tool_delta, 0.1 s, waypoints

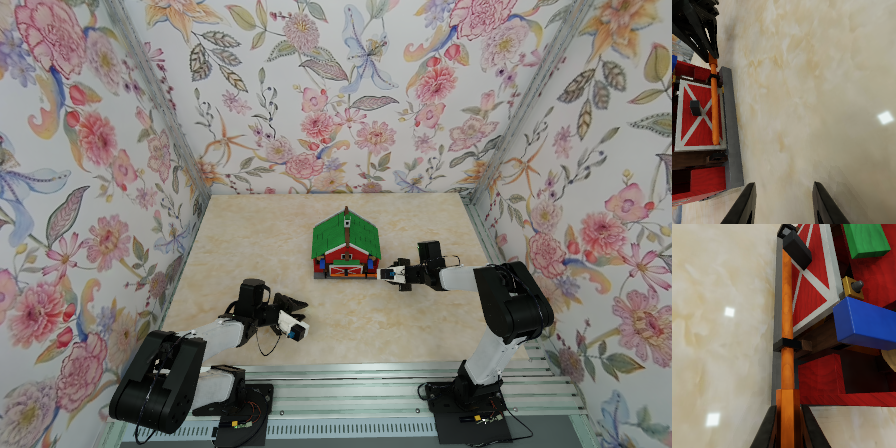R 162 827 480, -77 56 31, 0 -48 88, 15. L -95 824 354, 77 54 34, -24 74 -63, 35. Camera 872, 1 76 65, 100 -1 0

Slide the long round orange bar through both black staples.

R504501507498499500485 L500501500500500501501
